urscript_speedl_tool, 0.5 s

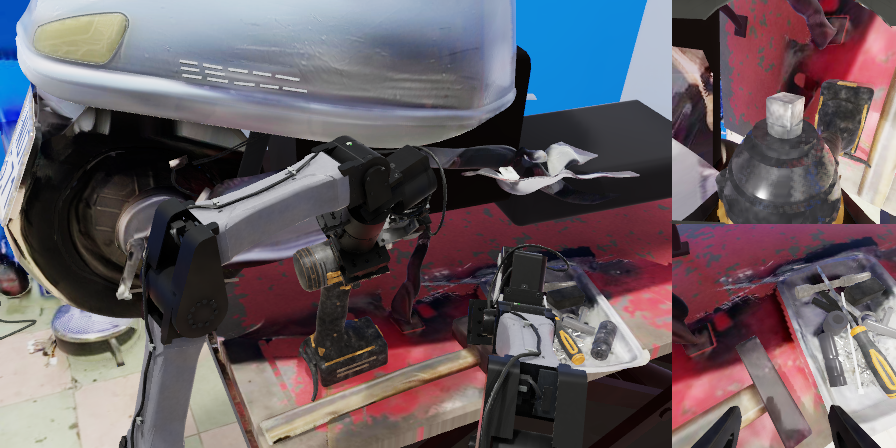R 259 774 867, 10 64 76, 99 1 -13, 65. L 16 653 876, -13 83 54, 38 54 -75, 66. Camera 884, 0 56 83, 100 0 0

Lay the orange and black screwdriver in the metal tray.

speedl(in_tool([0.000, 0.000, 0.000, 0.00, 0.00, 0.00]), a=5) # right
rq_move(75) # right
speedl(in_tool([0.001, -0.030, -0.027, 0.13, 0.12, -0.08]), a=5) # left
rq_move(35) # left
